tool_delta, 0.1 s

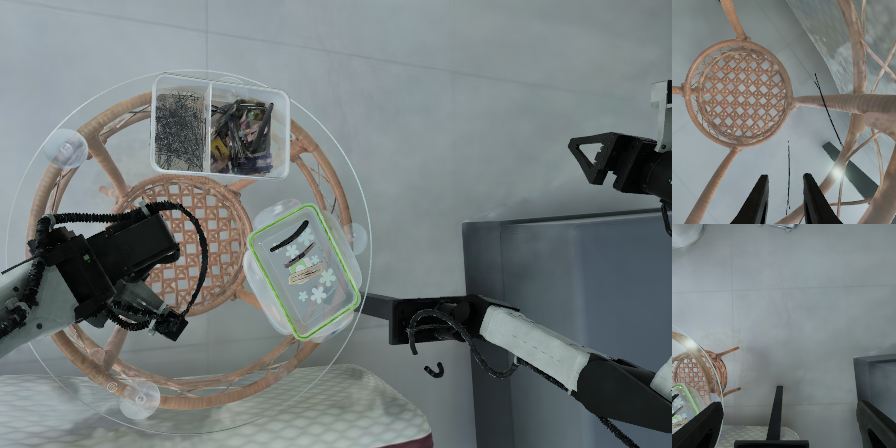R 648 485 127, 0 88 47, 100 0 -1, 94. L 52 781 -68, 30 93 -22, -59 0 -81, 25. Camera 898, 44 90 3, 90 -44 0

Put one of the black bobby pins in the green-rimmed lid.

R500500500500500500501 L498501507499499499501
